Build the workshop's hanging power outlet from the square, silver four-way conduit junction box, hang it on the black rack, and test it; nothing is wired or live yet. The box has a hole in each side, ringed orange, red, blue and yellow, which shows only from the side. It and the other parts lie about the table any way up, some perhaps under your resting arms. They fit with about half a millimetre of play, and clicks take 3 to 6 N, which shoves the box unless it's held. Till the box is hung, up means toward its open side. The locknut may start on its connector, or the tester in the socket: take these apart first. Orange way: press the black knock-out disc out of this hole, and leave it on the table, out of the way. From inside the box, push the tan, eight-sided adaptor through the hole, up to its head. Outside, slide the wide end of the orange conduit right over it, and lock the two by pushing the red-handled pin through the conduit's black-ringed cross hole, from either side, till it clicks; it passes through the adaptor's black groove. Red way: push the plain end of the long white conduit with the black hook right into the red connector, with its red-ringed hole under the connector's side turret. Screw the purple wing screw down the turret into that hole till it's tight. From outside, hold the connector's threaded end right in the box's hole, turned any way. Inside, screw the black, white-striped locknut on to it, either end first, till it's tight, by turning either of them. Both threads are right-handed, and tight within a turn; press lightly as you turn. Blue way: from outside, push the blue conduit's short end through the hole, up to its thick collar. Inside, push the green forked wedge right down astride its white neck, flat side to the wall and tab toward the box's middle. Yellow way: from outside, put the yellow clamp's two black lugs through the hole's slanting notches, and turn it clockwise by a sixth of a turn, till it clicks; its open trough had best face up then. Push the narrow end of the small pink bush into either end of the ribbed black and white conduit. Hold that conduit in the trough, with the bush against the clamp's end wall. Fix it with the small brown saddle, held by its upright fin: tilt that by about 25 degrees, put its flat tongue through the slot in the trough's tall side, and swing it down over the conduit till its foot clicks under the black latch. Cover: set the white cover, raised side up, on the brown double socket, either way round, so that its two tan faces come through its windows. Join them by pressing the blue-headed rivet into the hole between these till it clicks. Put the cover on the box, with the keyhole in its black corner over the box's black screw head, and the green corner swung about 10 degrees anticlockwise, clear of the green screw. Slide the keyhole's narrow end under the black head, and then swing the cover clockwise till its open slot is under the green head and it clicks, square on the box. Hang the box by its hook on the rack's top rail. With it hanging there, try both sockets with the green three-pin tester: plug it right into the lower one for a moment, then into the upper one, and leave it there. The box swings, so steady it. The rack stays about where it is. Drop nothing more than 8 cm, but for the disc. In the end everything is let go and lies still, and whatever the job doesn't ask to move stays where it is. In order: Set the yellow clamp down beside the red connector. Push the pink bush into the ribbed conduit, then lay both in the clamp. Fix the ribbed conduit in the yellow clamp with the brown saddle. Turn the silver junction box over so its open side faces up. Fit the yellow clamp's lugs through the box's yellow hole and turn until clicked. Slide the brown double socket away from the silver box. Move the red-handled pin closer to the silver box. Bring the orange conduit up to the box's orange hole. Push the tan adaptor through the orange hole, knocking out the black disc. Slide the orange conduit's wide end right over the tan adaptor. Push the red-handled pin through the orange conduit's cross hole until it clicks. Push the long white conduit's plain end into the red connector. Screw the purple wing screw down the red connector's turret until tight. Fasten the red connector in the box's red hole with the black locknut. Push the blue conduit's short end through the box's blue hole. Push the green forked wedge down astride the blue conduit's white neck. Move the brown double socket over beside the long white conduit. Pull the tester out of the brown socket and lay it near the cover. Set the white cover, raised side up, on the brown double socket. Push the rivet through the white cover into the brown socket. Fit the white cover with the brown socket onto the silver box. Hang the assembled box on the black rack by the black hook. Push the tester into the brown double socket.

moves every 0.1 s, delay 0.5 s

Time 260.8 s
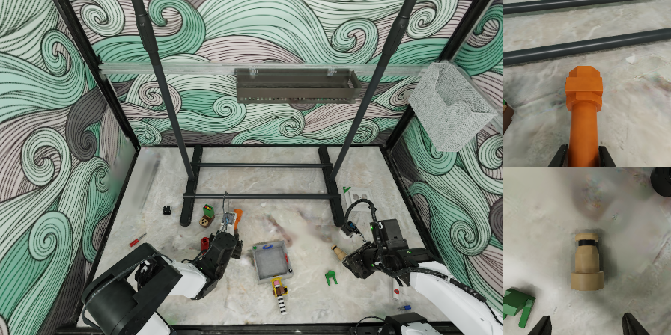C551 R582700317480592534586500551050 L488700342520550584597499477022

R495507509
R495508508
R495508507
R496505506
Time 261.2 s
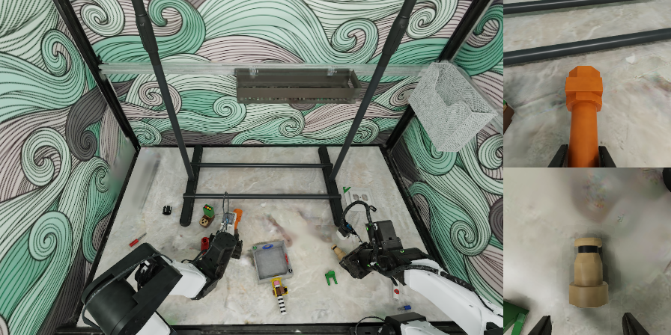C551 R581705318480592533586500551050 L488700342520550584597499477022

R497502505
R497500505
R497501504
R498501503
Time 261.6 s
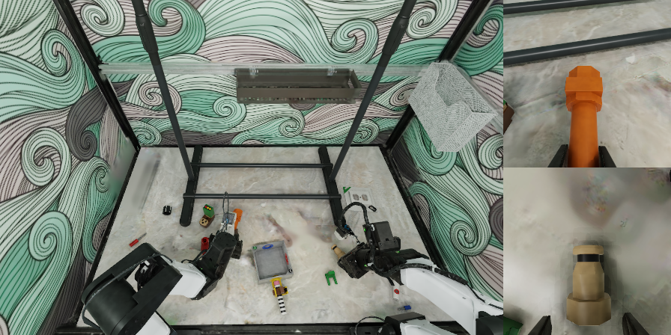C551 R580707319480592534586500551050 L488700342520550584597499477022

R498501502
R498501502500499500460
R499500502500499500460
R499500501500499500468
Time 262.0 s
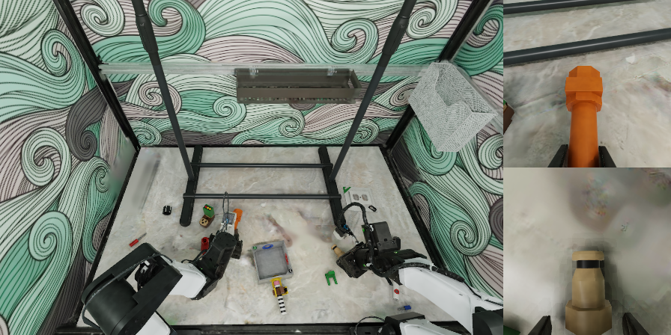C551 R580708320479591535586500551050 L488700342520550584597499477021

R500500500499499500472
R500499500499499500472
R500499500499500500472
hold
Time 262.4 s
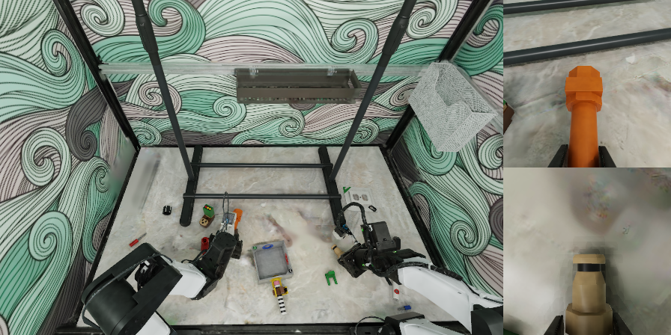C551 R579708320479591535586500552031 L488700342520550584597499477021

hold
hold
hold
hold
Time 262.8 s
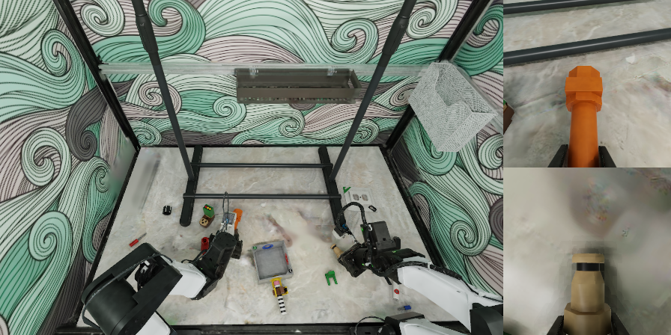C551 R579708321479591535586500552029 L488700342520550584597499477021

hold
hold
R500488500 L499495496501504500490
R500476499 L498490493501508500490
R495469502501497500490 L497488487500514501490
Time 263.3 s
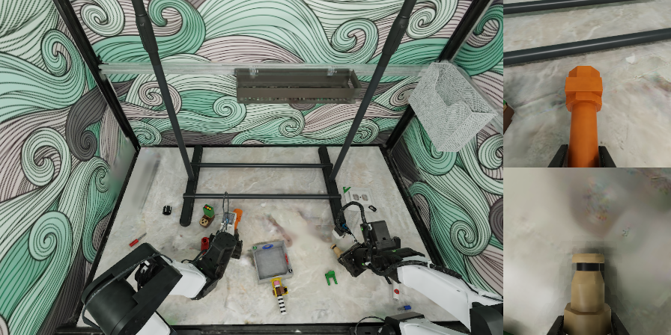C551 R579708321479592535586500552029 L488700342520550584597499477021

R490467504502494501490 L494494481499519503490
R482477502500488500490 L495502476497523505490
R476484501499483500490 L497507472496527507490
R469487502499479501490 L501508470496530507490
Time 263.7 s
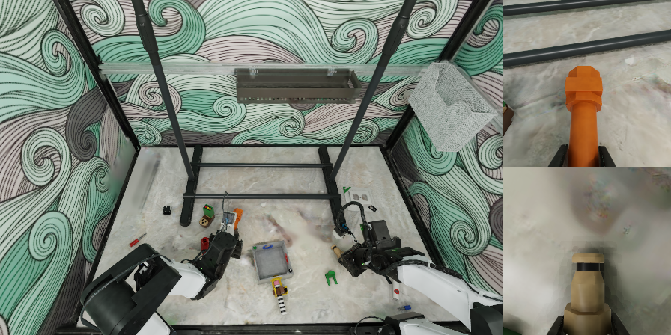C551 R579708320479592533586500552029 L488699342521550584597499477021

R465488504500476501490 L502509468496531506490
R462488504501475502490 L503514466496532505490
R461489504502474503490 L504517464495533505490
R460490502501474503490 L505520462495534505490
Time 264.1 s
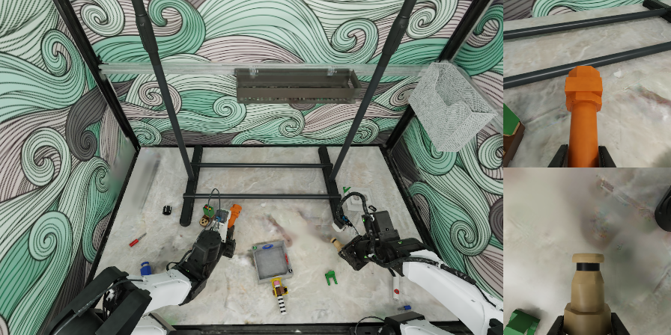C551 R576698322477591534582499557029 L485690341533544584593497464021

R459492501501474503490 L506519461495534504490
R458493499502474503490 L507520461496534503490
R458494497502474503490 L507519462496534501490
R457496495502474504490 L507518464497533500490
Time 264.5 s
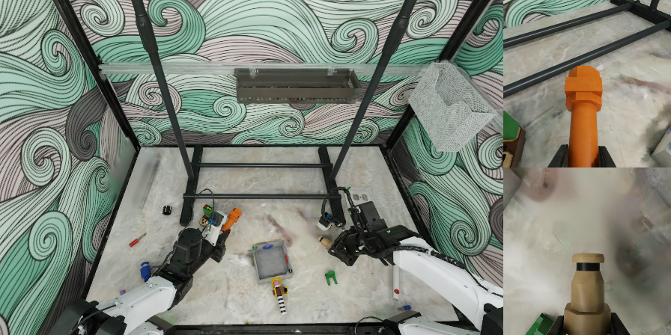C551 R566694324471592526567500574029 L483687336549544575583501445021

R457497494501474504490 L507516466498532499490
R457499492501474504490 L507515467499531498490
R457500491501475505490 L506515467499531497490
R458502489501475505490 L507518468499530497490
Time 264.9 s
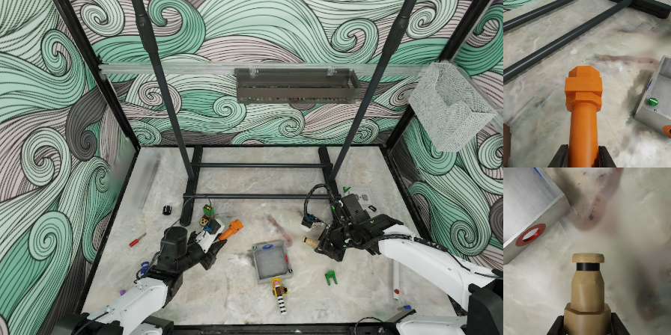C551 R554693324464591518546501589029 L481691329564548559567502426021

R458503488501476505490 L509519468499528496490
R458504487502476506490 L518512473499522495490
R458505486502476506490 L525505478499516494490
R469503490502483506490 L522498485499510494490
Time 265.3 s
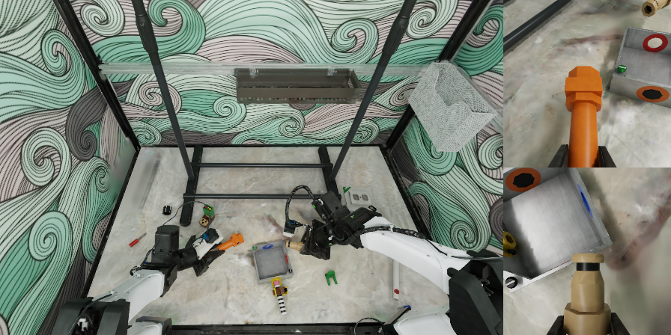C551 R541693322459591508522501598029 L480696323575552541547502412021

R475507493502486506490 L516497488498506494490
R480510495502489506490 L508499490496503494490
R483509496501491505490 L506501488495503495490
R487512497501494504490 L506502486494503495490
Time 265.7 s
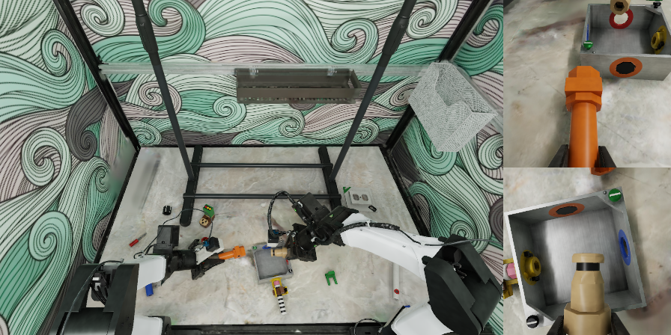C551 R529695318457590497498502600029 L482702319581553524527503404021

R490512499501496504490 L506502486494503495490
R492514499501497504490 L505503486494503496490
R495514497500498503490 L503502489495503497490
R497514495499498502490 L502501493497502498490
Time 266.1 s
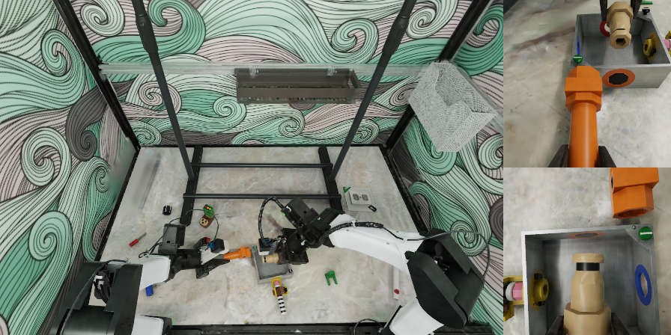C551 R523698316455589492485501599029 L485701319582552523523507403021

R496512495499498502490 L501501496
R496513495499498502490 L500501498
R497514494499498502490
R498514494498498502490
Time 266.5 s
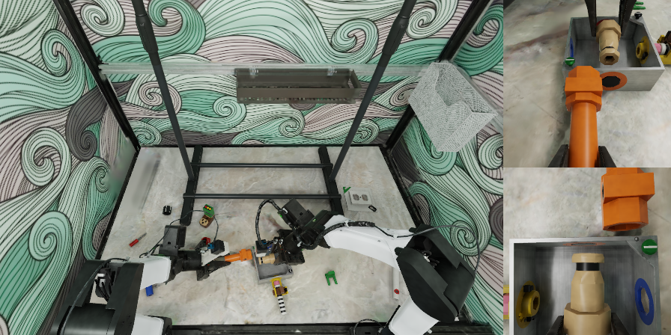C551 R521701317454589492482499598029 L486701317584550520521503402021

R497511494499498502490
R497508495499498502490
R498506494499498502490
R498505494499498502490
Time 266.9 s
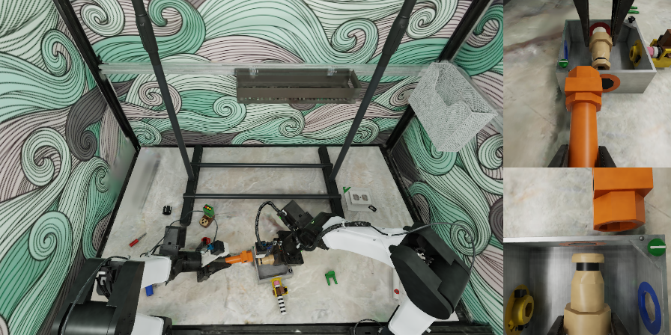C551 R521704317454588493482499598029 L487701316586549518520500402022

R498505494498498502490
R498505493498498501490
R498504494
R499503496
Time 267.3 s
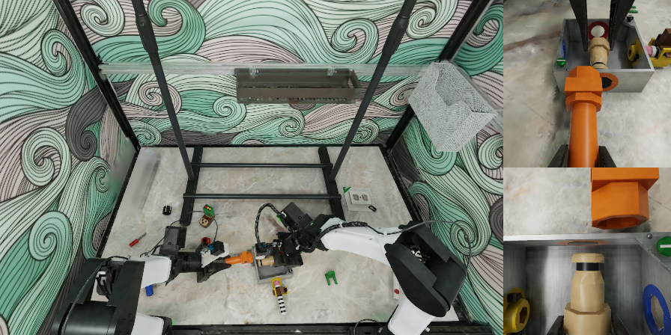C551 R521705317454588493482499598029 L487702315586549517520500402022

R500501498
hold
hold
hold
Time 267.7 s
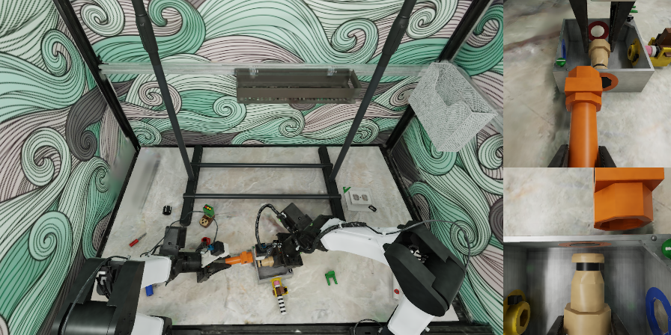C551 R521706316453588492481499598029 L487702315586549517520500402022

hold
R499501502 L502499502
R498501503 L505498504
R497500503 L505497504
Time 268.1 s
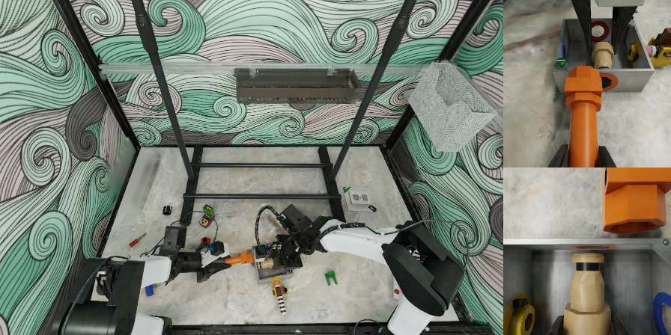C551 R520707315453588490480500598029 L487702315586549517520500402022

R497498504 L504497505
R496496504 L501498506
R496496504 L501498506
R496496504 L501498506
R496496504 L501498506
R496496504 L500498505
R497497503 L500499504
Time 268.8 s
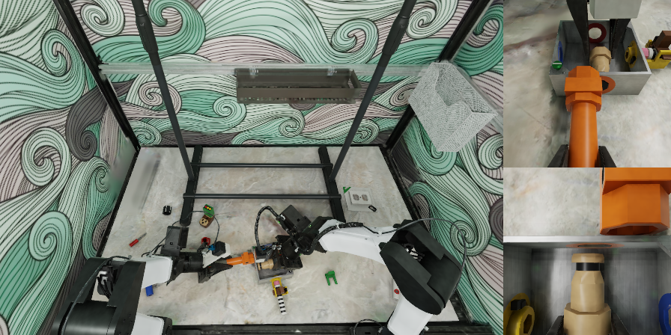C551 R521708315454588489480501598029 L488701315586549516519499402022

R499499502 L500499502
hold
hold
hold
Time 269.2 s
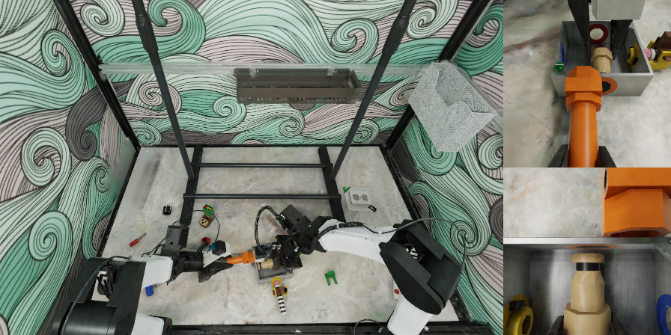C551 R520708315453588490480501598029 L488701316586549517519499402022

hold
R501500500500501501490
R501500501
R500500501500501503490
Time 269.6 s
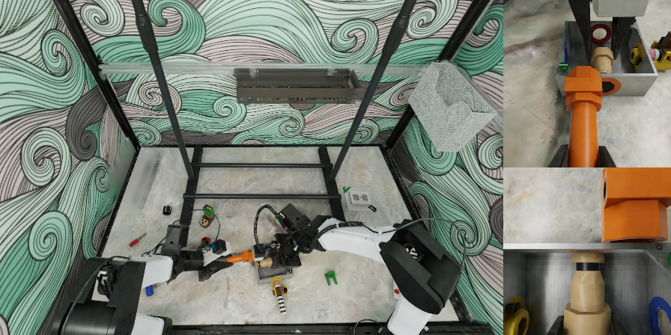C551 R520707316453588490480500598029 L488701316585549517520500402022

R500500501499501503490
R494497498499499505490 L501498500501501499490
R489495496499498507490 L503496501502502498490
R484492496500497509490 L504494501502502498490
R481489498500497511490 L505492501502503497490
R477486499501497513490 L505493501502503497490
R474482501502496515490 L505493500502503497490
R476483506503498514490 L506494495500504496490
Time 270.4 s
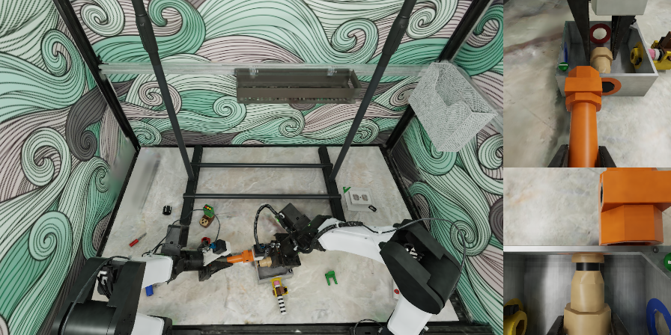C551 R519707316452587491480499598029 L488701316585549517520500402022

R480485510504499513490 L506496490498504495490
R483489508503500510490 L506496490498504495490
R489494504502500507490 L505496491498503496490
R494498496499499503490 L502497496500502497490
R497501489497498502490 L500497500501501498490
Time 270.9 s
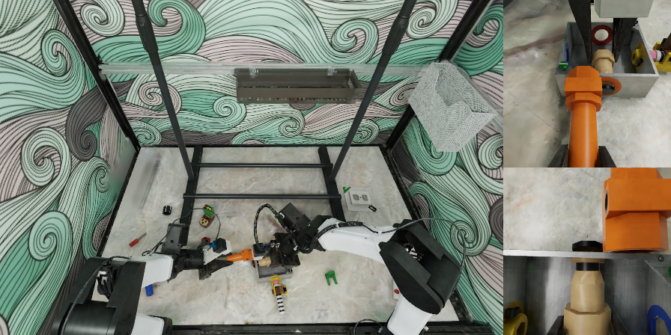C551 R518706317451586491480499598029 L488700317585549518520501402022

R496500485495497502490 L499497503502500498490
R496500482494496503490 L499496506504499499490
R494496486495496505490 L499496506503499499490
R491492490496497507490 L499497504
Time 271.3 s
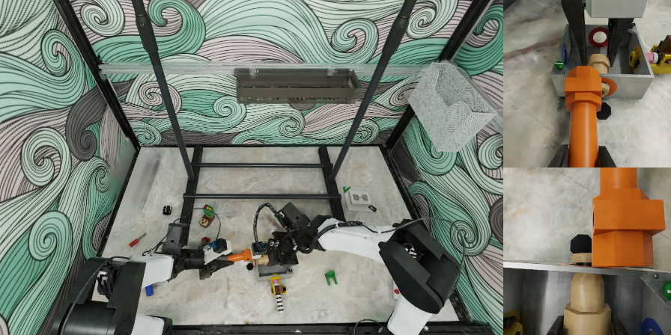C551 R516706318448585492480497598029 L489700317586548517519501402022

R491493492497498506490 L499499502501500499490
R492495494498498504490 L499500500500500499490
R493497496499499503490 L498501498499500499490
R494498497499500502490 L498502496498500500490
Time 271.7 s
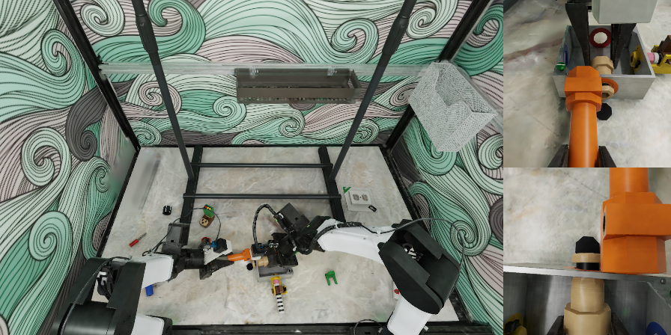C551 R516706316448585491479498598029 L489700317586548518519502402022

R496500498499501501490 L498503496
R499500498499501500490 L498503496
R502501499499502499490 L497504497498499500490
R504502500499502498490 L497504497
R507503500499502497490 L496505497498499501490
R506503501500502497490 L497505496
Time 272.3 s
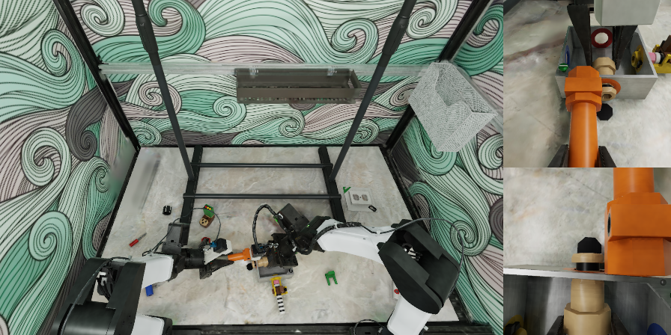C551 R516706316448585490479498598029 L489700317586548518519502402022

R505502501 L497505496
R504501501 L497504496
R504501501 L497504496
R504501501 L497504496
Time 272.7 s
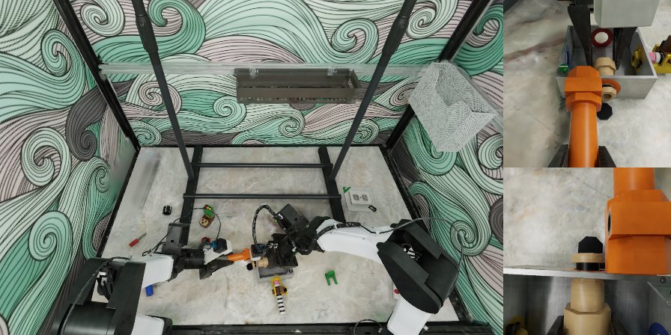C551 R516706316449585490479499598029 L489700317586548518519502402022

R504501501 L497504496
R504501501 L498504496
R503501501 L499503496
R503501500 L500502498
R502501499
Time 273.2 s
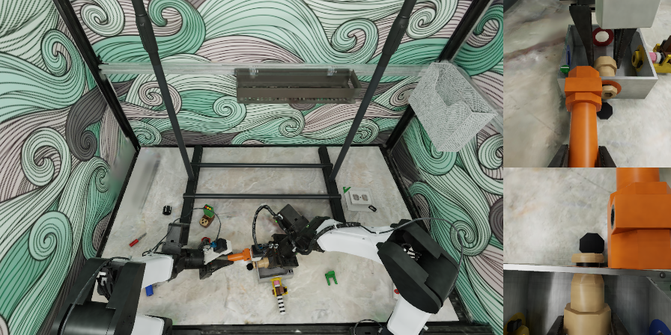C551 R517707316449586490480500598029 L488700317586549518519502402022

R502501498
R501500498
hold
hold
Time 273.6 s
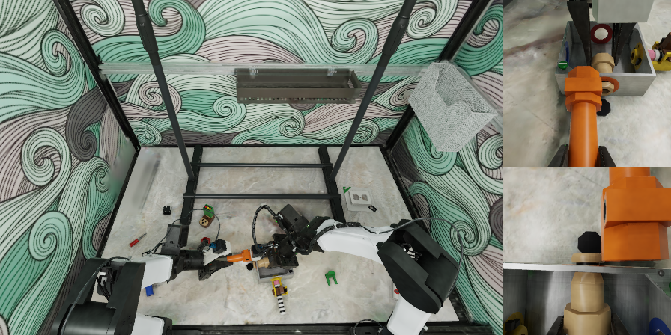C551 R517707316450586490480499598029 L488701316585549518520501402022

R496499499 L500500500
R492499497
R489498498500501501490
R486498498 L500500500
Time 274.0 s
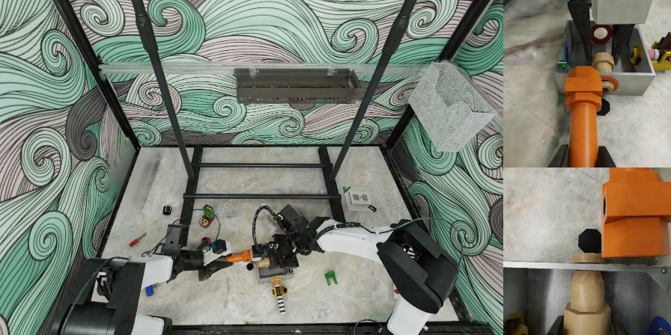C551 R517707316450586490481500598029 L488701316585549518520501402022

R484497500 L500501500
R482497500500501502490
R483498501
R483498501 L499501500
R482498503
R482498503501500503490
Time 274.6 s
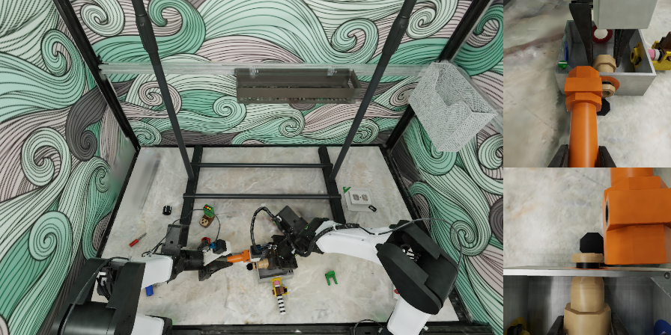C551 R516707315451587491483500598029 L488701316585549518520501402022

R483498503501500503490
R484498503501499503490
R487499504501499503490
R490500505501500502490
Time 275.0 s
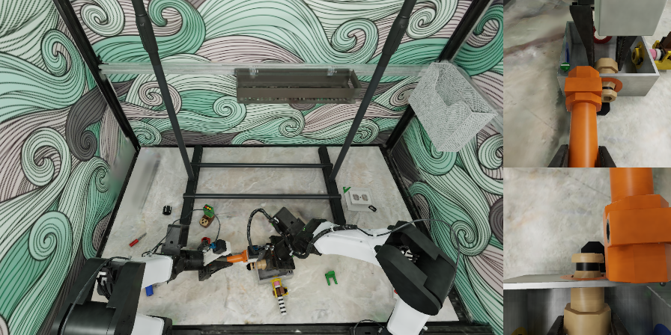C551 R515707314451587491484501599029 L488701316585549518520501402022

R490500505
R490500505
R489500505
R489500505
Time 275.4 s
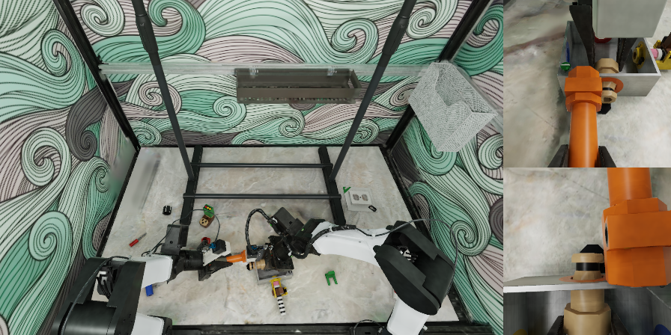C551 R514707314452587491485502599029 L487701317585549518520501402022

R490500505
R491500504502499502490
R491500503502499502490
R492500503502499502490
R492500503502499503490
R492500503502499503490
R492500503502499503490
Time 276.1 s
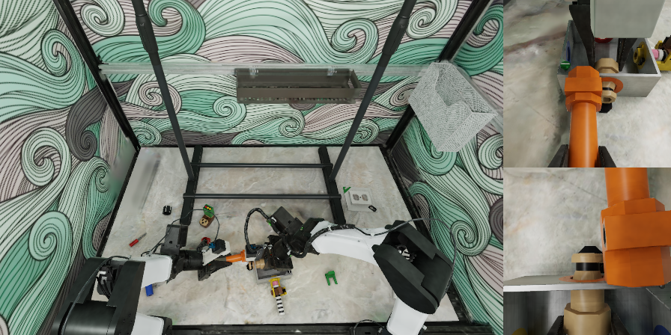C551 R514707315452587491486502599029 L487701317585550518521501402022

R492500503502499503490
R492500503502499503490
R489497501502497504490 L504498500500502499490
R486494499503495506490 L508497500500503498490
R483491501504495508490 L508497500500503498490
R481488503504495510490 L507495500501503498490
R482489507505496509490 L508495498500503497490
R483490511506497508490 L508495496499504497490
R486493509506497507490 L508495496499504497490
R489496507505497505490 L508495497499504497490
R490499501503496504490 L507495500501503498490
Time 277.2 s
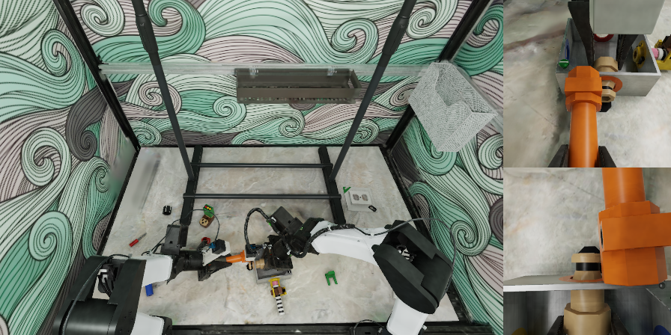C551 R514707315452587491486502599029 L487702317585550518521500402022

R492501495501495503490 L505494503502502498490
R491501492500494503490 L505493506503502498490
R490500489499493504490 L504493508504501499490
R488496491500493505490 L505493507504501499490
R485493493500493507490 L505493507504502499490
R486494495501494507490 L505493506503502498490
R487494498501495506490 L506493504503502498490
R487494499502496506490 L506494503502502498490
R487495501502496506490 L507494502502503498490
R490496501502497505490 L506494502502502498490
R493498500502497503490 L505495502
R495500500502497502490 L504496502501502499490
R496500500501498502490 L504496502
R496500500501498502490 L504496502
R496500500501498502490 L504496502
R496500500501497502490 L504496502
R496500500502497502490 L504496502
R496500500501498502490 L504496502
R496500500 L504496502
R496500500 L504496502
R496500500 L504496502
R488496499502497505490 L506494502502503498490
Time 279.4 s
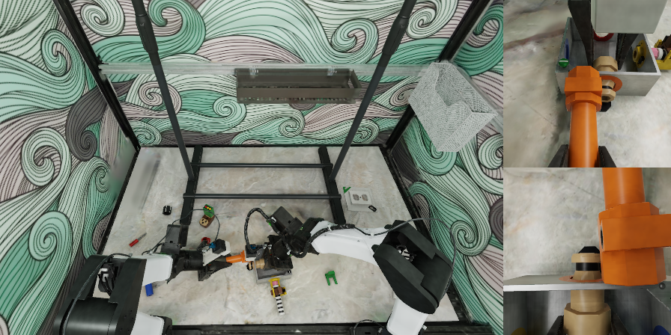C551 R514707315452587491485502599029 L487702317585550517521499402022

R481491498502495508490 L509492502503504497490
R477487500503495510490 L509492502503504496490
R474483503504495512490 L509492501502504496490
R476484508506496512490 L509493498501505496490
R477485513507498511490 L510493494500505495490
R481489511506498509490 L510493495500505496490
R486494507505498506490 L509493496500504496490
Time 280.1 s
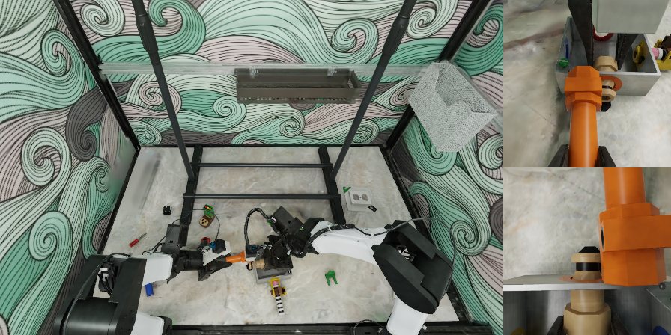C551 R514707315452587491485501599029 L487702317585550517520499402022

R492497499501498503490 L505493502502502497490
R495500492499497501490 L503492506503501497490
R495499488497496502490 L503491509505501498490
R495498484495494502490 L502491512506500498490
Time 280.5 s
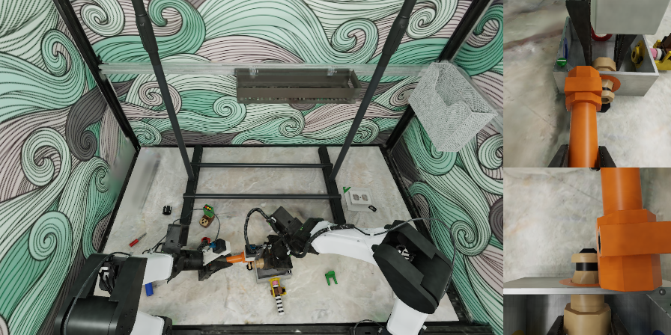C551 R513707315451587492484500599029 L488702316585550516519499402022

R493493487496495504490 L502491512506500498490
R489489489497495506490 L502491511506500498490
R490490492497496506490 L503491509505501498490
R492490495498497505490 L504492507504501498490
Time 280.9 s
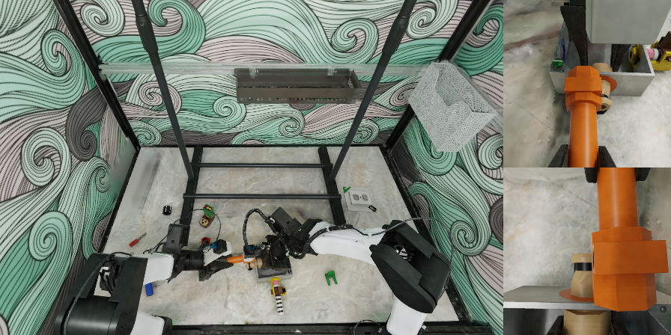C551 R511707315450586492483499599029 L488702316585550516519499402022

R493491498499498505490 L505492505503502497490
R493491500500498504490 L505492503502502497490
R496493500500499503490 L503493504502501498490
R499495500499499502490 L502494504502501498490
R500496500499500501490 L501495504
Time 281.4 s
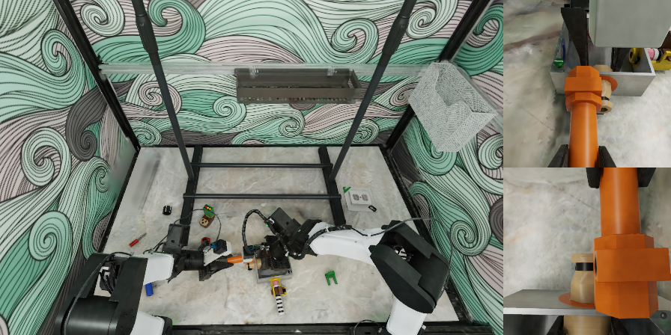C551 R511707315450586492483499598029 L488702316585550516519499402022

R503497500499500500490 L501495504502500498490
R505498500499500499490 L500496504502499499490
R507500500499501498490 L500496504
R507500500 L500496504
R507499499 L500496504
R507500499 L500496504
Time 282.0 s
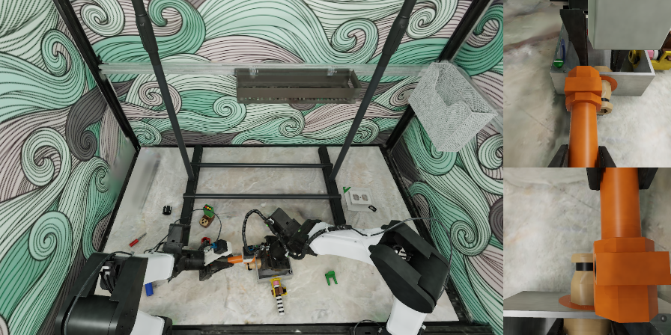C551 R511707315450586492483499598029 L488702316585550515518499402022

R507500499 L500497504
R507499500 L500497504
R507500500 L500497504
R506500499 L500497503
R505499498 L500497503
R505500497 L499498502
R505500497 L499498501
R505500497
R505500497
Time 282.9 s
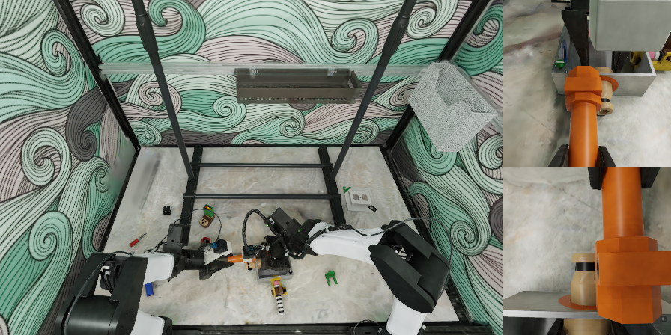C551 R511707315450586492483499598029 L488702317585549516518500402022

R504500497
R504500498 L500502498
R503500498 L499503498
R502500499 L499503499
